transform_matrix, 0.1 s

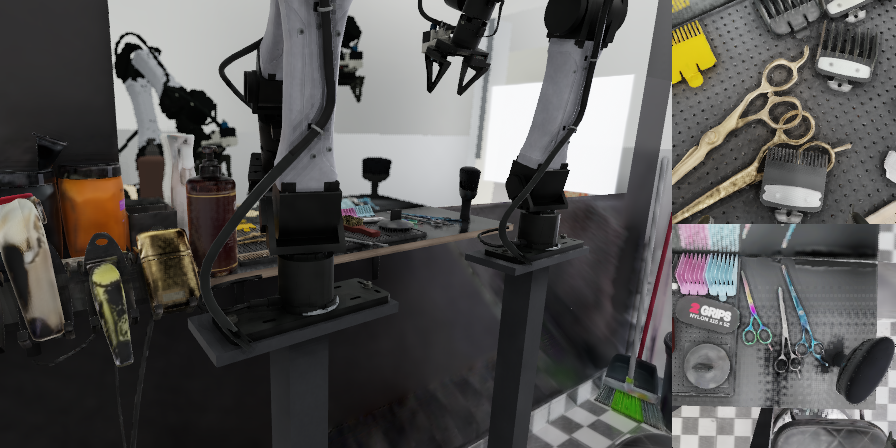R 270 -280 310, 44 -1 -90, -1 -100 1, 92. L 302 109 88, 55 -29 -78, -49 -87 -2, 57. Camera -388 451 220, 81 -55 -22, -56 -83 1
right matrix: 0.898 -0.007 0.439 0.270 -0.002 -1.000 -0.011 -0.280 0.439 0.009 -0.898 0.310; gripper: 0.092
left matrix: 0.674 -0.495 0.549 0.302 -0.401 -0.869 -0.291 0.109 0.621 -0.024 -0.783 0.088; gripper: 0.057

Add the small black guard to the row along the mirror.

right matrix: 0.898 -0.007 0.440 0.270 -0.003 -1.000 -0.011 -0.280 0.440 0.009 -0.898 0.310
left matrix: 0.631 -0.578 0.517 0.291 -0.458 -0.816 -0.353 0.102 0.626 -0.014 -0.780 0.077
